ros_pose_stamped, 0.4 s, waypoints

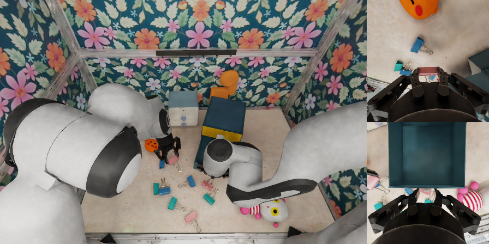R 301 -54 118, 23 -7 -97, -32 -95 0, 44. L 400 126 90, -31 -22 -93, 60 -80 -1, 48. Camera -51 77 889, 65 -1 -76, -3 -100 -1
right_pose: {position: {x: 0.3005, y: -0.0545, z: 0.1175}, orientation: {x: 0.980, y: -0.161, z: 0.118, w: 0.017}}
right_gripper: {position: 0.0437}
left_pose: {position: {x: 0.4001, y: 0.1256, z: 0.0902}, orientation: {x: 0.931, y: 0.309, z: -0.183, w: 0.056}}
left_gripper: {position: 0.0481}

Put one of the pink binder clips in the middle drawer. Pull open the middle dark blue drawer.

right_pose: {position: {x: 0.2954, y: -0.0691, z: 0.1721}, orientation: {x: 0.980, y: -0.162, z: 0.118, w: 0.019}}
right_gripper: {position: 0.0509}
left_pose: {position: {x: 0.4003, y: 0.0830, z: 0.1441}, orientation: {x: 0.982, y: 0.124, z: -0.136, w: 0.049}}
left_gripper: {position: 0.0079}
